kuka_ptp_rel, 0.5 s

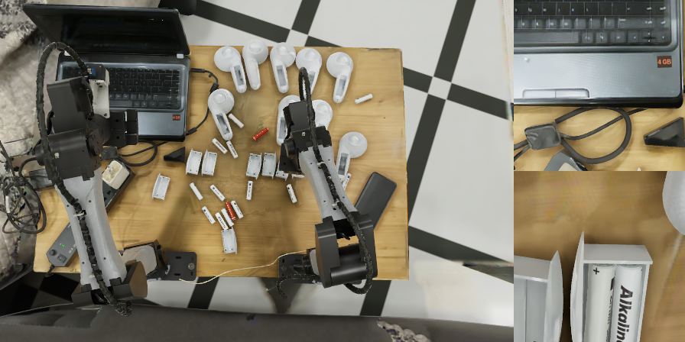R joints 13 86 55 -57 0 18, 244 -143 58, 3 1 -100, -9 -100 -2, 17. L joints 13 77 99 -84 5 12, 277 248 306, 48 2 -88, -1 -100 -2, 93. Camera -17 -50 1263, 20 1 -98, 2 -100 0

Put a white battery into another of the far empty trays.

R: PTP_REL {A1 6.63, A2 -33.77, A3 -19.24, A4 0.78, A5 1.04, A6 -11.13}
R: GRIP(26.0)
